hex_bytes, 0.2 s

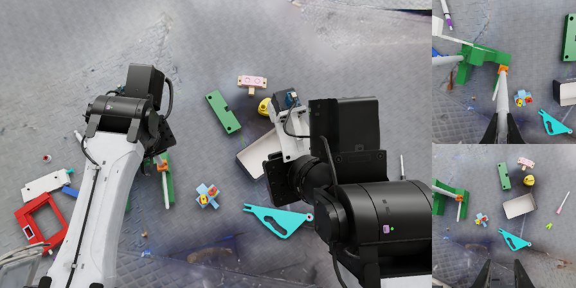R 107 459 144, -14 88 46, 96 0 28, 26. L -142 604 226, -11 97 20, 89 1 45, 11. Camera 875, 0 93 36, 100 0 0

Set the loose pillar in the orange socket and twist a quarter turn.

800800800800800800BA78057FD805800800800E86
